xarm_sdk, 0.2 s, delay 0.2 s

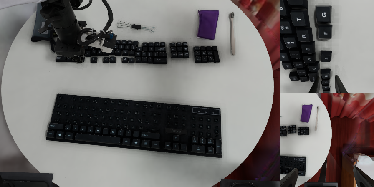R 280 -354 295, 45 2 -89, -1 -100 -3, 92. L 373 182 28, -1 1 -100, -100 1 1, 24. Camera 26 -13 535, 42 3 -91, 3 -100 -2
right.set_servo_cartesian([279.9, -354.0, 295.4, -178.2, -27.0, -1.2])
right.set_gripper_position(850)
left.set_servo_cartesian([373.3, 182.3, 28.1, 179.5, 0.4, -90.6])
left.set_gripper_position(219)

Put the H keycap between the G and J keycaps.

right.set_servo_cartesian([279.8, -353.8, 295.7, -178.2, -27.1, -1.2])
left.set_servo_cartesian([372.3, 182.5, 20.0, 179.3, 0.4, -90.6])
left.set_gripper_position(217)
